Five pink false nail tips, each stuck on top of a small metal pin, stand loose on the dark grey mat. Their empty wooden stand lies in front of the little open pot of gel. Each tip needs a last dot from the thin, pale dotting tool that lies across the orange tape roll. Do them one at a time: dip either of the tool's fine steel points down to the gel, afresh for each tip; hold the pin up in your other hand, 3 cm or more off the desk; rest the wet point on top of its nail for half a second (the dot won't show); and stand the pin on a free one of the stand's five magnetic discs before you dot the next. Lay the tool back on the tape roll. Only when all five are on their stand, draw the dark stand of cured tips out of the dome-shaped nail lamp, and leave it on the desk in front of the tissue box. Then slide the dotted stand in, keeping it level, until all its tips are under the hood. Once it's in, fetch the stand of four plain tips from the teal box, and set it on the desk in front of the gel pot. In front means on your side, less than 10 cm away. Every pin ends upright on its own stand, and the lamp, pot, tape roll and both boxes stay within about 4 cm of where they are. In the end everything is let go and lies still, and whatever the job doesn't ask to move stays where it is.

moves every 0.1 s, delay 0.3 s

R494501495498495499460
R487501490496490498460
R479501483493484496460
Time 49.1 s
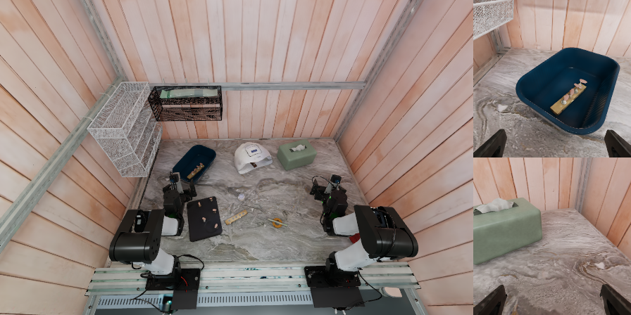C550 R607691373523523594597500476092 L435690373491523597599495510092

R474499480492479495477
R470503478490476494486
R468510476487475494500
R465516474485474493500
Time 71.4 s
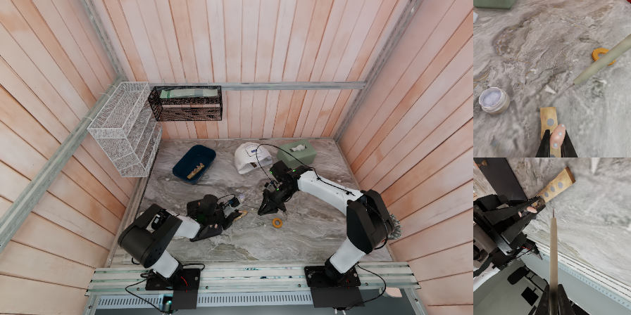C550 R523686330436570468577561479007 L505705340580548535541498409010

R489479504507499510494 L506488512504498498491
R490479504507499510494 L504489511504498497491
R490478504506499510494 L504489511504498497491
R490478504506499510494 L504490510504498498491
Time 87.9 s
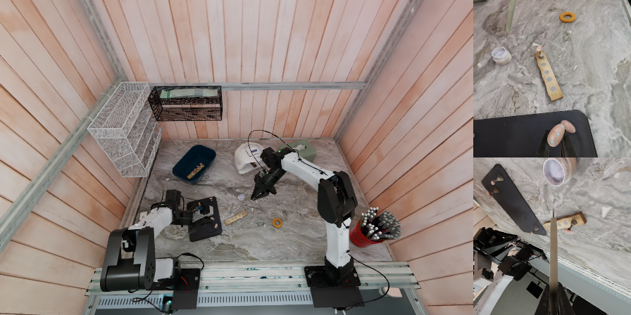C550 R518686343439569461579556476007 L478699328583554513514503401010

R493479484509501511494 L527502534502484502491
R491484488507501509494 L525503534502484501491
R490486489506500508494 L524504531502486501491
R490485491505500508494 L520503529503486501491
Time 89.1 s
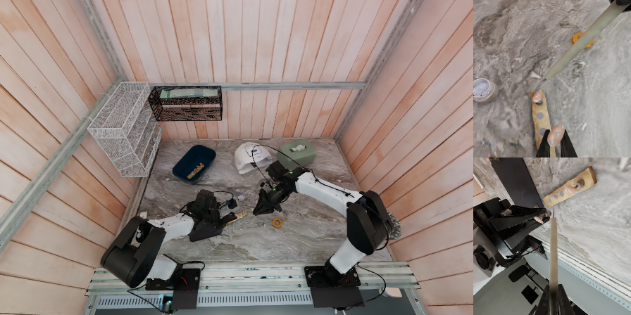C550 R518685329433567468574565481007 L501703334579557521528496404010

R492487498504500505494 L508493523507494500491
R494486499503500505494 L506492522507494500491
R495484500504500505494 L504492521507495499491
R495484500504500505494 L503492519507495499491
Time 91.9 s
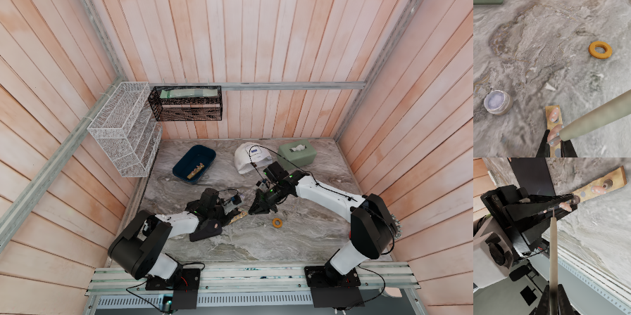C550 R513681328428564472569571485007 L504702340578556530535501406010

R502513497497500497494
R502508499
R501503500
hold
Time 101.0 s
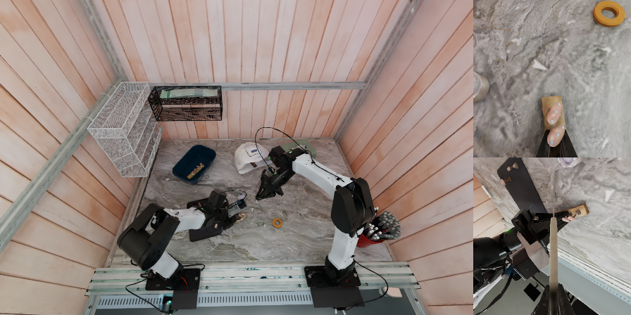C550 R522678343435568466575562479007 L504712337568570523533499406010

L512464514512502483491
L512465513510502487491
L511465511509502490491
L509465509507502492491
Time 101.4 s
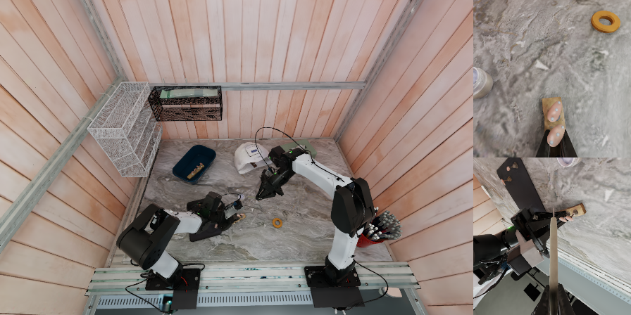C550 R522679343435568466576562479007 L502712337572564526535498406010

L508465509508502492491
L510465512509502491491
L512466514510502490491
L512466516510502490491
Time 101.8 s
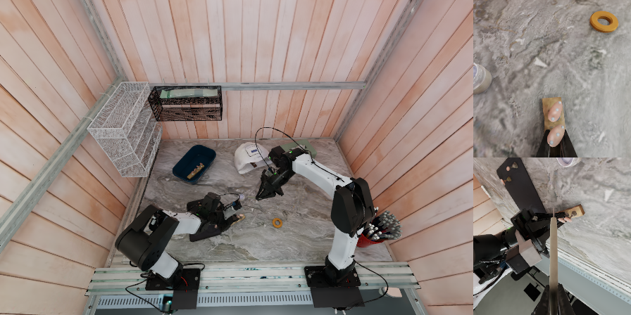C550 R522679343435568466576562479007 L502712336572565525536496407010

L512466516511502490491
L513465516511502490491
L513467515511502490491
L512471514510502492491
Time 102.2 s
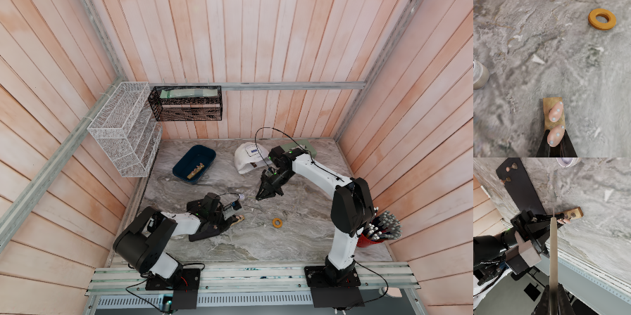C550 R522679343435568466576562479007 L501711335572565524536495407010

L509479512508502494491
L506488508505501496491
L503494504503501498491
hold
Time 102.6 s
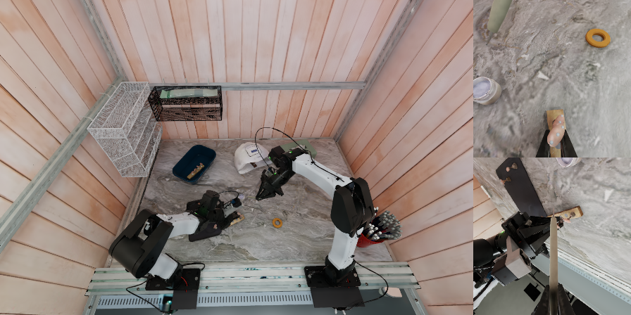C550 R522679343435568466576562479007 L504705338576558527535499406010

hold
hold
L499502500
L499502500
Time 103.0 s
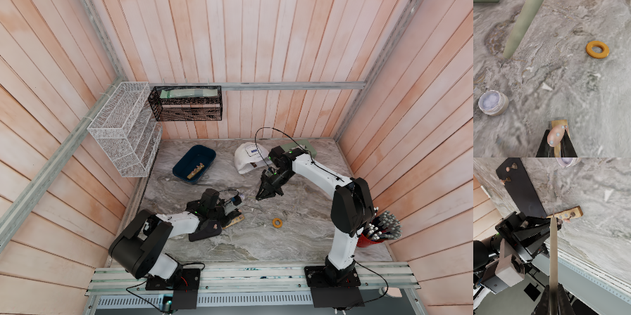C550 R522679343435568466576562479007 L505703339578556528534500406010

hold
L499502500
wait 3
L500503500
L500504500
L501510501
L501515502
L501514502
L500513501
L500511500
L499513498
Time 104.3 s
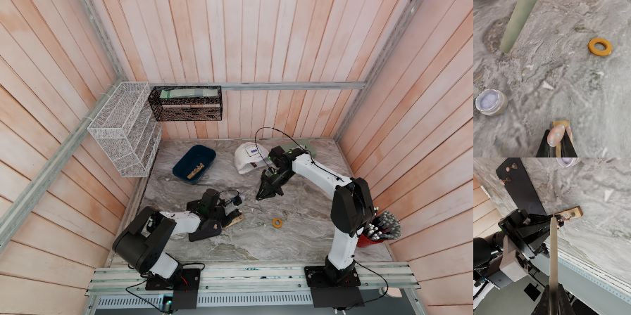C550 R522679343435568466576562479007 L505705340578556528534500406010

L498512497
L497513495
L497514495
L497514495
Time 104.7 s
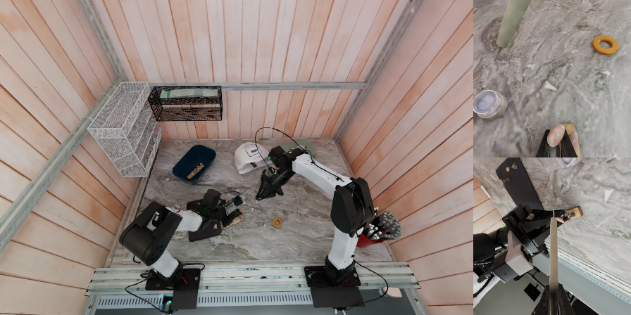C550 R522679343435568466576562479007 L505708341578556528534501406010

L497513494
L497511495
L497509494
L496509494
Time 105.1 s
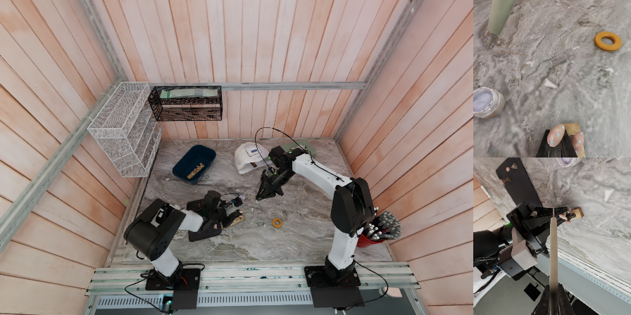C550 R522679343435568466576562479007 L506710341578555529534501406010

L496508494
L496508494
L496509493
L497508494
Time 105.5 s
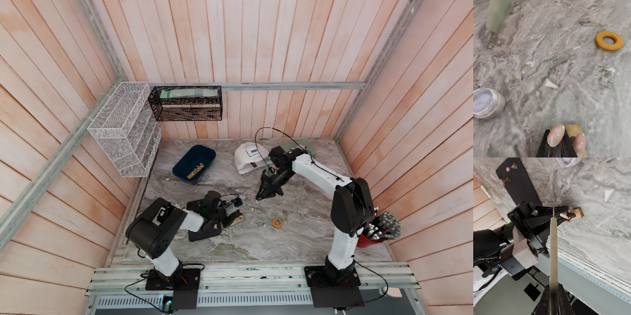C550 R522679343435568466576562479007 L506710342578555529534501406010

L498505496
hold
hold
L500501499500500500520
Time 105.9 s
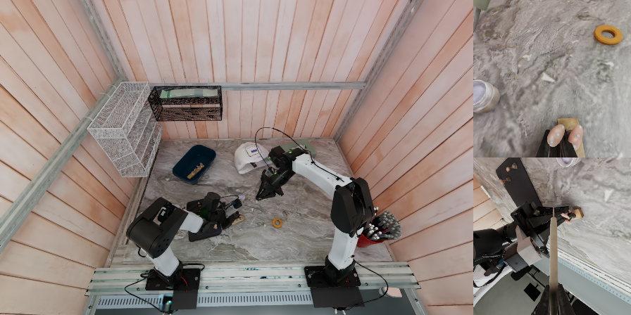C550 R522679343435568466576562479007 L505712340578556528534500406010

L500501499500500500520
L500501499499500500516
hold
hold
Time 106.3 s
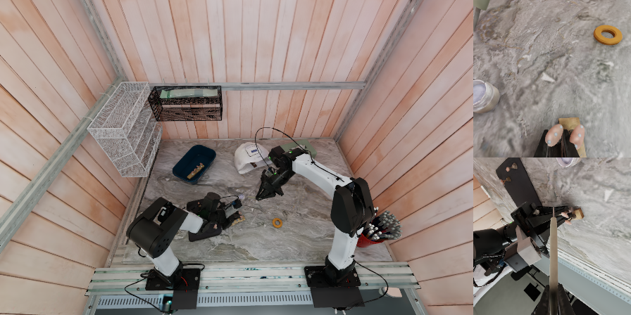C550 R522679343435568466576562479007 L505712340578556528534500406021

hold
L492495497
L483491494
R497504505 L474481490
R493507510498500499494 L470472486
R491510513498500498494 L471469483
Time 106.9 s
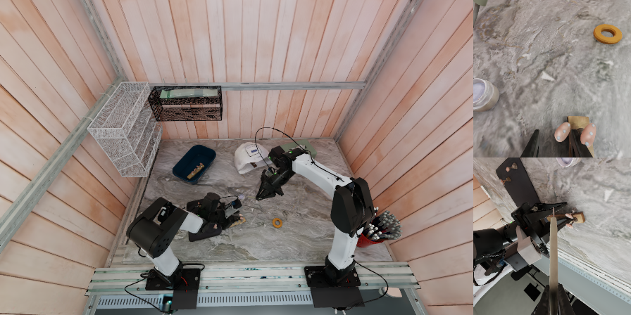C550 R522679343435568466576562479007 L504712340578556528534500406029

R487514518496500496494 L467481476499505499500
R486517520495500495494 L464495469496508499500
R484519522494500494494 L461504465495509498500
R488523513495500495494 L464506464496511497500
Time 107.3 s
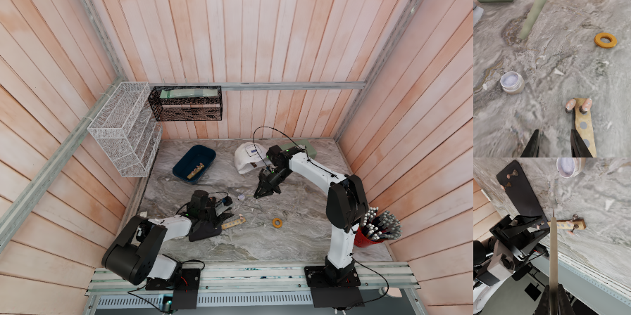C550 R520681346435568465576561478007 L494702340578553533537504407029

R493522504496500496494 L469505465498513495500
R497517498497499497494 L479504467499513495500
R497510498 L485504470499512494500
R497508498 L489502474500511494500
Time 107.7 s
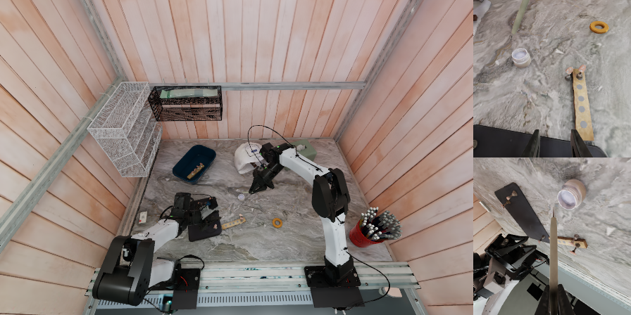C550 R515688354438569462578556474007 L478702334579553531535502407029

R497505498 L490500480501509494500
R497503498 L493496485502508495500
R497503498 L495494488502507495500
R497503498 L496494489501506495500
